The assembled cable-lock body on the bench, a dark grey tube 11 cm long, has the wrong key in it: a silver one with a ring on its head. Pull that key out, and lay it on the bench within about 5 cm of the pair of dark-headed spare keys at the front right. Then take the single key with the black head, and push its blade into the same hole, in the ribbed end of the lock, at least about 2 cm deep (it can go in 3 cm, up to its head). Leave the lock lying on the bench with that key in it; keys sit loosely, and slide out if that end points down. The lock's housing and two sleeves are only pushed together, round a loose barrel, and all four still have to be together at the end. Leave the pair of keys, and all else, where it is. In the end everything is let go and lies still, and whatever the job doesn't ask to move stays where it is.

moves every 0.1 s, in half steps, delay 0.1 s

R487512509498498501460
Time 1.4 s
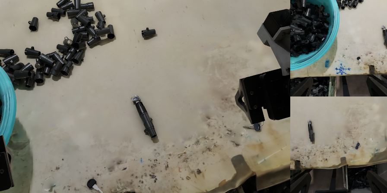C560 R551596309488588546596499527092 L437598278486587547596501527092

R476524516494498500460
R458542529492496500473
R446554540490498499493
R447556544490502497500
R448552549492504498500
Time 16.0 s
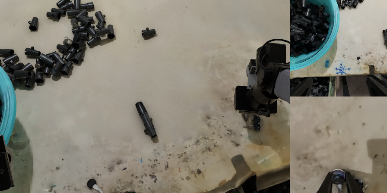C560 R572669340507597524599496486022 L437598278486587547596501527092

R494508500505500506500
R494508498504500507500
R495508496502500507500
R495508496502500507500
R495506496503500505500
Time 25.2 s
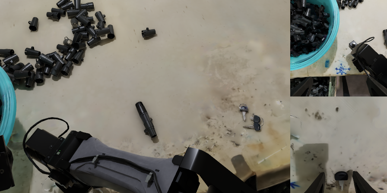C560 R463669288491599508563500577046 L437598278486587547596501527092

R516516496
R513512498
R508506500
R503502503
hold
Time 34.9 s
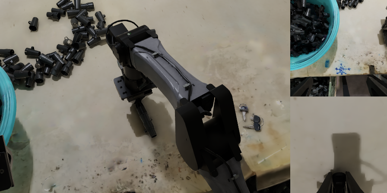C560 R493668347500600504592499540022 L437598278486587547596501527092

R501498496
R501498496
hold
hold
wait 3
R498496499500500500519
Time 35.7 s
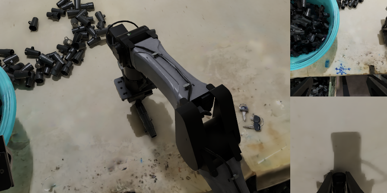C560 R494669346500600503592499540022 L437598278486587547596501527092

R498496499500500500519
R498496501500500500512
R497496503
R497496503
R496496505
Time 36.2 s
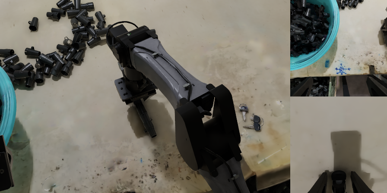C560 R494669346501600501592498539040 L437598278486587547596501527092

R493476510509500505500
R491458516516500509500
R489428524526500512500
R484398531535500517500
R483408535533500514500
R486434531528500513500
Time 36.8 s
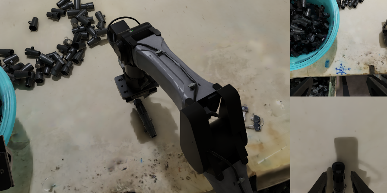C560 R494662346498600507592499539040 L437598278486587547596501527092

R491470522517500507500
R495492517511500503500
R495492515510500503500
R495492515510500503500
R496490513510500503500
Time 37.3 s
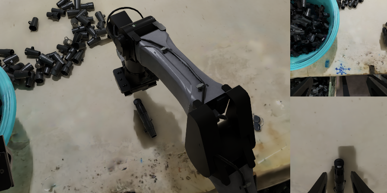C560 R493657348495599512592500539040 L437598278486587547596501527092

R497488511510500503500
R497486510508500500500
R500484508506500500500
R500490506
R501494504
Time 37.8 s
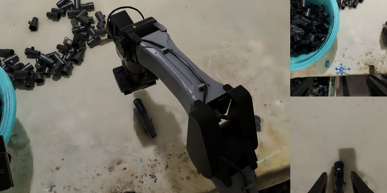C560 R492657349494599515592500539040 L437598278486587547596501527092

R501494504
R499494502
R499494502
R498494501
R499494502
R499496502
hold
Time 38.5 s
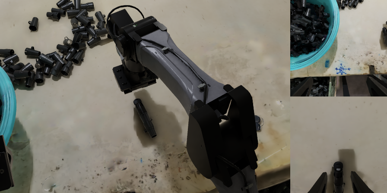C560 R492656350494598516592499539040 L437598278486587547596501527092

hold
R501504496
R501504496
R501504496
R501504496
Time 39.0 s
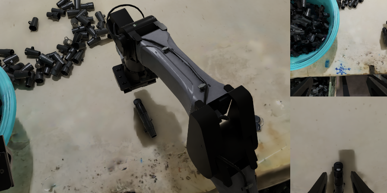C560 R492656350493598517592499539040 L437598278486587547596501527092

R501504496
R503504497
R501502498
hold
hold
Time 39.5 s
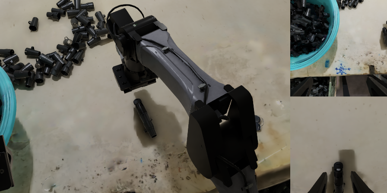C560 R492656350493598517592499539040 L437598278486587547596501527092

hold
hold
hold
hold
hold
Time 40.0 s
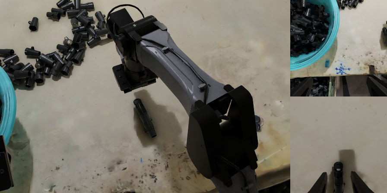C560 R492656350493598517592499539040 L437598278486587547596501527092

done
